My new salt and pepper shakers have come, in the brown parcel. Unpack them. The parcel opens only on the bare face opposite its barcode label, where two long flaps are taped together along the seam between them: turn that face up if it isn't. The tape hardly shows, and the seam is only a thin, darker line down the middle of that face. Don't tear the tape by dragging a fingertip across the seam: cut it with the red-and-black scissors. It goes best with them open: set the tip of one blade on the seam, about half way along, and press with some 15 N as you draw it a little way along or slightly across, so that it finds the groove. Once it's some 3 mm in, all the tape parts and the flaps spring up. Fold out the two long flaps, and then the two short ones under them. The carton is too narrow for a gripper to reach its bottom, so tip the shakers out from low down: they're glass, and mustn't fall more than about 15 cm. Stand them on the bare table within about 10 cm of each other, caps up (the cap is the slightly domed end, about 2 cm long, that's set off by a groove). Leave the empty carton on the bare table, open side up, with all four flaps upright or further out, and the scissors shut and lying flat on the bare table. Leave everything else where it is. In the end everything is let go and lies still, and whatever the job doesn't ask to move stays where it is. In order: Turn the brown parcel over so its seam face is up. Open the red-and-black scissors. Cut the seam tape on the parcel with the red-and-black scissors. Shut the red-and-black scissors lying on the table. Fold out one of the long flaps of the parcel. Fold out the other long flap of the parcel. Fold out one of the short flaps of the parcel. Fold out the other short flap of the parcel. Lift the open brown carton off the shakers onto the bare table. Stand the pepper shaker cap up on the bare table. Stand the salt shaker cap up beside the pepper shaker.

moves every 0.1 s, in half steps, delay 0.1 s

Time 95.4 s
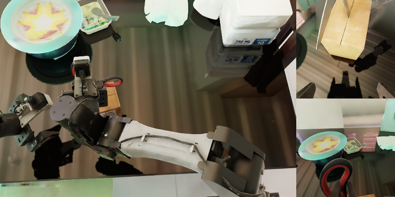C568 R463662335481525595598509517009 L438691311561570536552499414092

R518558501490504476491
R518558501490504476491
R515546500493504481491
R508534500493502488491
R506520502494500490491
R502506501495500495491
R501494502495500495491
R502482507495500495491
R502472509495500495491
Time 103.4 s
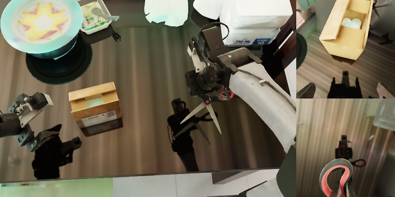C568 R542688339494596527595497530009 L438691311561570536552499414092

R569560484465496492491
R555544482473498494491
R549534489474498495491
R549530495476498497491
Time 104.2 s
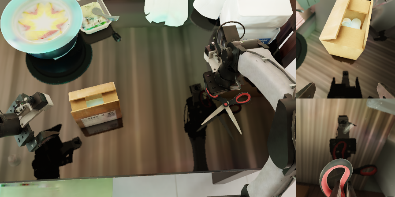C568 R560704342501600507596497529009 L438691311561571536552499414092

R524524490484500500491
R525524486484502500491
R519520485487502501491
R511516484491502502491
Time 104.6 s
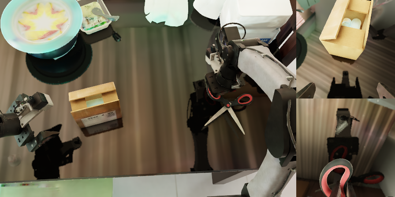C568 R562708342502600502595498530009 L438691311561571536552499414092

R506516485493502502491
R506520485493502502491
R505522483491502502491
R506524479491502502491
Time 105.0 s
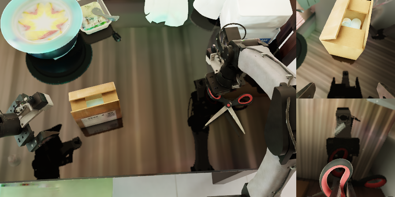C568 R562709343502600503595498530009 L438691311561571536552499414092

R505526474489502501491
R505522474489502501491
R507518475489504501491
R507514477491504502491
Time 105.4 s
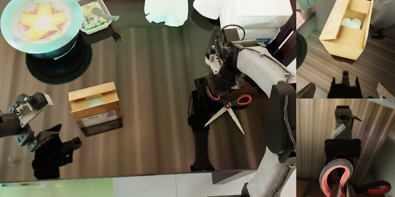C568 R562711343502600502595498531009 L438691311561571536552499414092

R505512476491502502491
R505512474491502502491
R505512474489502501491
R504508478491502502491
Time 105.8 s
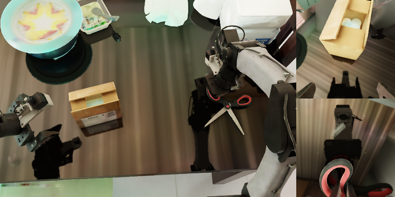C568 R563712342502600501595498530009 L438691311561571536552499414092

R504504487494502500491
R502502486
R499502487
R499500487
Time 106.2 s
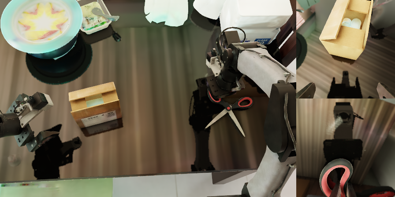C568 R563713342502600500595498530009 L438691311561571536552499414092

R499500489
R500500492
R500500494
R499500496
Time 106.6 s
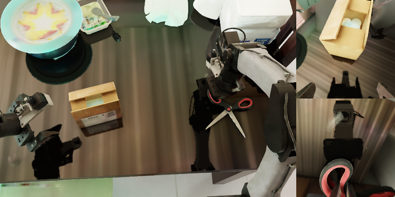C568 R563713341502600499595499530009 L438691311561571536552499414092

R499500496
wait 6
R499500498499500502514
R499500498499500502510
R501500498500500500508
R500500506
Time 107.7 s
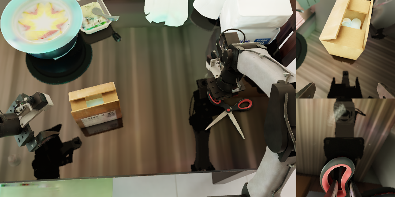C568 R563713339502600496595500530019 L438691311561571536552499414092

R499498510
R499498510
R501486504500500500500
R502476499496500499500
R505460497502500501500
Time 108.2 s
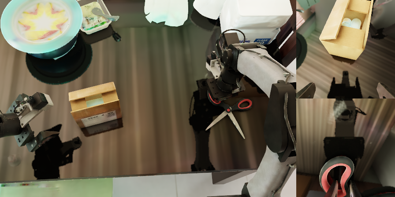C568 R563713338502600495595500530019 L438691311561571536552499414092

R510446501510500501500
R518446482512508501500
R524448465512514501500
R523460457508516500500
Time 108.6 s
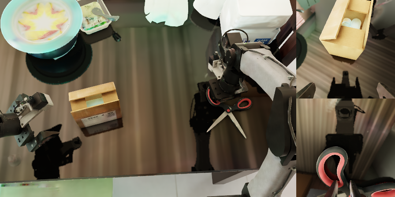C568 R565709335502600496596500528019 L438691311561571536552499414092

R519472462506526500500
R515480469506532500500
R512480480506530500500
R511478489508530500500
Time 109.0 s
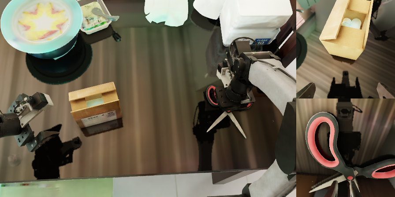C568 R568708327502600494599499516019 L438691311561571536552499414092

R510478494510528501500
R511480491508528500500
R508480492510528501500
R506480500510520501500
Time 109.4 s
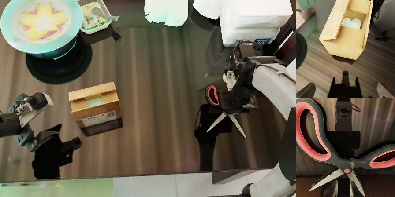C568 R569708324502600493600499504019 L438691311561571536552499414092

R504480499510518501500
R506480500510518501500
R506480500510516501500
R505480504510512501500
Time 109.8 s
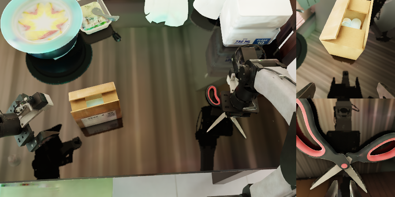C568 R570707322501600493600498497019 L438691311561571536552499414092

R502482509510508501500
R501482511510506501500
R501482511510504501500
R501482511510504501500
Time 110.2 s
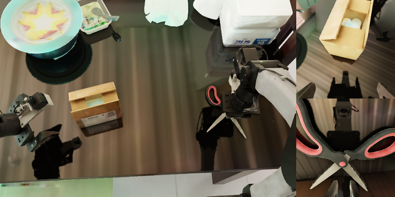C568 R570707322501600494600499494019 L438691311561571536552499414092

R502484509508504500500
R502492507506502500500
R501498504
R501500504
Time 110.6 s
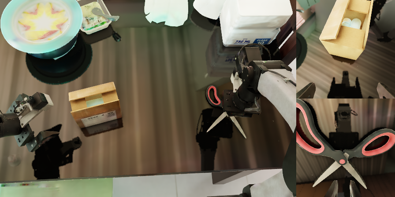C568 R570705323501600497600499493019 L438691311561571536552499414092

R501500504
R501500504
R501500504
R501500504
R501500504
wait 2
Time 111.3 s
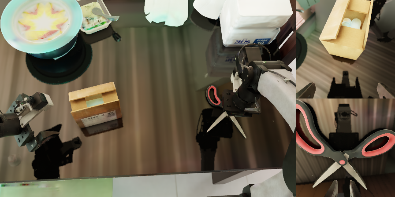C568 R570705323501600498600499493019 L438691311561571536552499414092

hold
hold
R498502501502502501540
R497502503502506501540
R496504499502508501540
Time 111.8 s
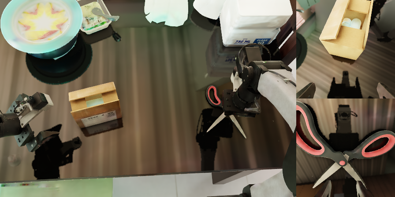C568 R570705323501600498600499492058 L438691311561571536552499414092

R495506496502510501529
R492510492502512501518
R492510492504512501505
R491514495504510499500
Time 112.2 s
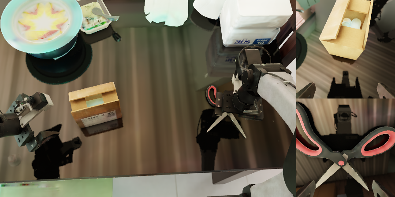C568 R571707322501600499599499487087 L438691311561571536552499414092

R490516497504508499500
R491518502
R491518504
R491518504
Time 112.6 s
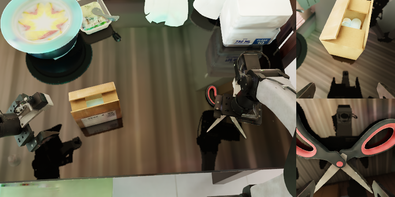C568 R570709321501600500598499483087 L438691311561571536552499414092

R491518504
R492520500
R492520500498498501500
R492518498
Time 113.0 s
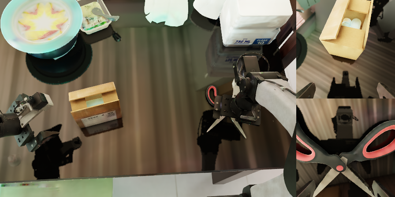C568 R570711321501600502598500482087 L438691311561571536552499414092

R492516498
R493514496
R493514496
R495514496494498498500
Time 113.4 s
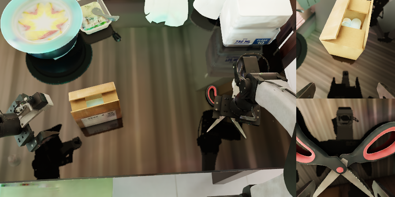C568 R570711322501600502598500482087 L438691311561571536552499414092

R493514496494498498500
R495514495494498498500
R495510496
R499506498
hold
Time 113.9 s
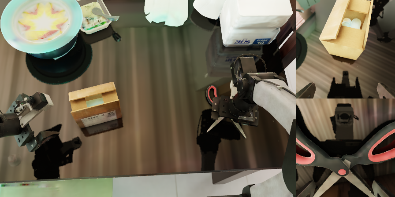C568 R569712321501600500599499483087 L438691311561571536552499414092

hold
hold
R500500500500500500460
R500500500500500500460
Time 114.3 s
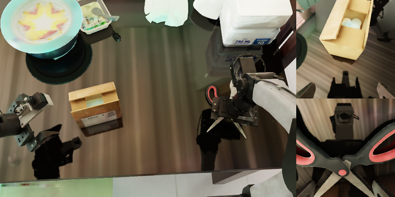C568 R569713321501600500599499483068 L438691311561571536552499414092

R500500500500500500460
R500500500500500500460
R500500500500500500471
R500500500500500500491
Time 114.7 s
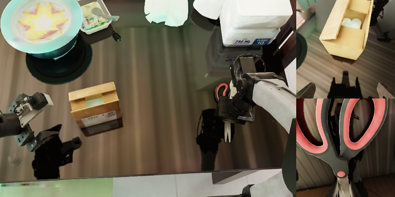C568 R569713321500600500599500483013 L438691311561571536552499414092

hold
hold
hold
R502500501500500500505
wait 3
R500500500500500500532 L500500494490498507460
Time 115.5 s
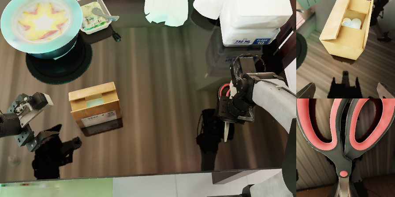C568 R569713321500600500599500483013 L438691311561571536552499414092

R500500500500500500532 L501500490482494514460
R503482480492500500517 L505490491475496524460
R505466460482500499500 L513484489469496531460
R506426462484496498500 L528470497469502537460
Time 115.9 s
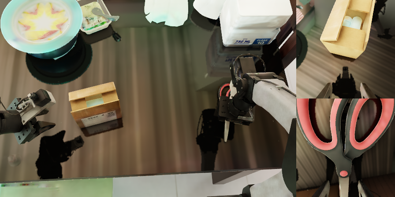C568 R569712319501600497599499483044 L439687312554577532551500414023

R507388475492492498500 L538468505470506541477
R510370494506488500540 L538478506470506539500
R515370498515486500540 L529488502473504538500
R519384493517486499527 L521498498473502536500
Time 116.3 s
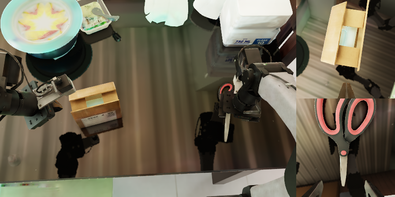C568 R569698321500600500599500486083 L448679316543588522543502410000

R524392488517488499508 L523500500476502535500
R526392491519488499500 L527502506478504533500
R526390495521488498500 L528502510481506532500
R526388495523488498500 L533508516484506529500
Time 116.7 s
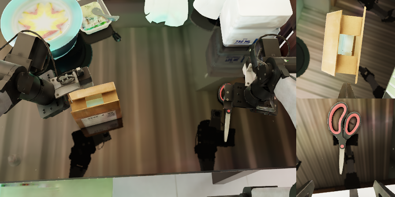C568 R572684322500599511599501490090 L455676320531594514537501407000

R524390494525486499500 L538512519486506527500
R525388492525486499500 L542514522487508525500
R515416490519488499500 L524516511488504520500
R513416491519490499500 L514526508491502516500
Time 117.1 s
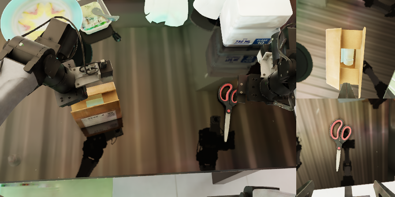C568 R577670324501597523600500494090 L464675325524596510531502405000

R513412489519488499500 L512534503492500514500
R520394495525488501500 L521538512494502513500
R514412494523490500500 L518534509495502511500
R510416488521490500500 L509536507495500509500
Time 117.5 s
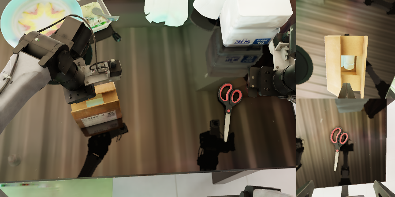C568 R580659326501595531600500496090 L467678326521598507529500404000

R506422485519488499500 L501536504498498508500
R510418488521490500500 L501540504498496508500
R508422492521490500500 L498548501496496507500
R503438488516490500500 L499546502496498507500
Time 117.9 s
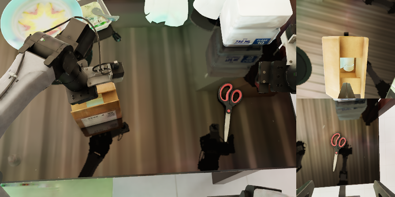C568 R582651326501593537600500499091 L467680325520598506529500404000

R501444488515492500500 L499550502498498508500
R501450488515492500500 L501550504498498506500
R503452490515494500500 L499552502498498506500
R503454490515494500500 L501548504498498506500
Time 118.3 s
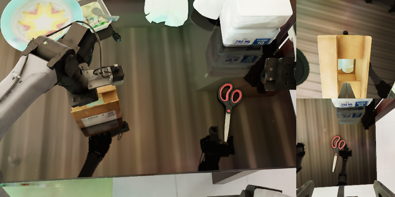C568 R583646326500592540600500500091 L466683325519598505529499404000

R502456492515494500500 L503544505
R498462491513494499500 L501544504498498506500
R496468491510496501500 L500548500498498506500
R496470491508496500500 L500544500496498507500
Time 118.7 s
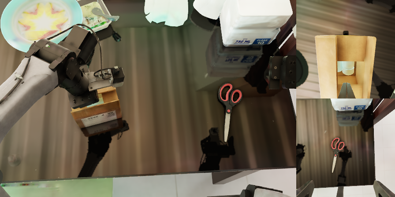C568 R584644326500591542600500501091 L466686325519598505529499404000

R496470491508496500500 L500538500498498508500
R496472493510496501500 L501530502498498506500
R498476493508496500500 L501530502
R498478493508498500500 L499530502498498506500
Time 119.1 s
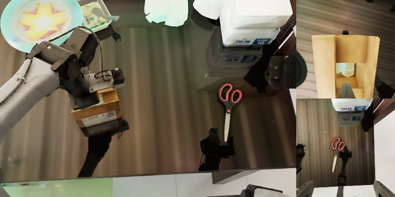C568 R584643325499590543600500502091 L466687325519598505530499404000

R498480493506498500500 L500530500498498506500
R498486493 L500526500498500506500
R499494496 L500516500
L499506502
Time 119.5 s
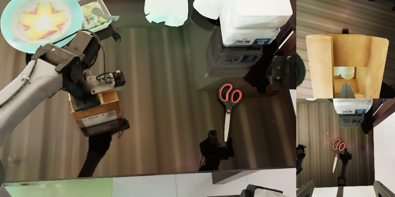C568 R583641324498589545600500503091 L467691325517599504530499405000

hold
hold
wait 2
L499496502498502499514
L501492504498504499509
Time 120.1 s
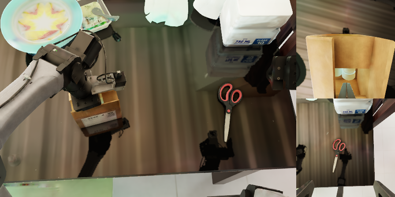C568 R583640324498589545600500503091 L466691325516599504530499405003

L501488504498504499513
L502480509501502498506
L501474511501502498514
L501474513501502498510
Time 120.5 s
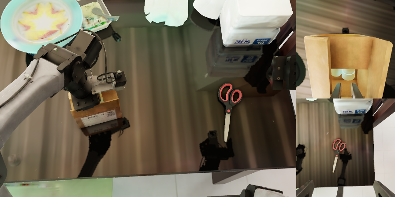C568 R583640324498589545600500503091 L467690325516599504530499405021

L501478513501504498517
L499482510501504498513
L496486507498504499521
L496486507498504499515
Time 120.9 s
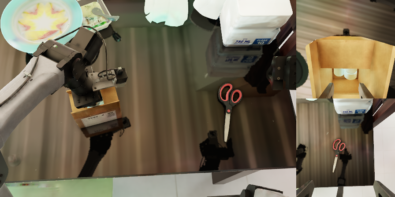C568 R583640324498589545600500503091 L467689327517598505530500405045

L494486507498504499525
L493488502498504499518
L492490500498504499531
L492492500498504499523
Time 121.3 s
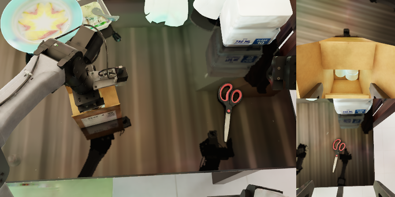C568 R583640324498589545600500503091 L468689327517598505530500404080

L492496500498504499512
L494500500
L496504499
L496506499
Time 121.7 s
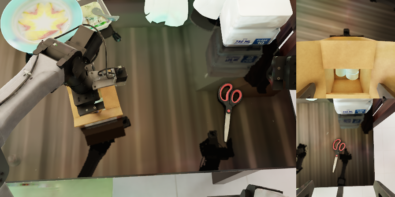C568 R583640324498589545600500503091 L467689328517598505529500404092

L496506499
L496506499
L496506499
L496506499
L496506499
L499504498
